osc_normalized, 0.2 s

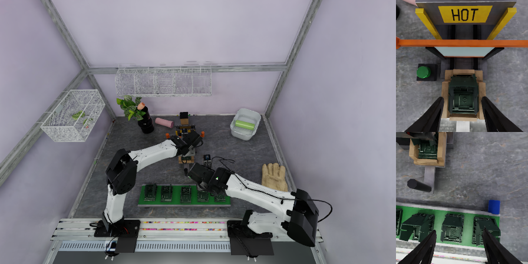R 185 -113 143, 49 9 -87, 12 -99 -3, 64. L 381 4 98, 55 7 -83, 7 -100 -3, 60. Camera -128 -87 884, 63 2 -77, 1 -100 -2

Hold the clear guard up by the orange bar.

[0.337, -0.167, 0.053, 0.030, -0.044, 0.179, -0.40, -0.100, 0.007, 0.164, -0.005, -0.065, 0.044, -0.29]
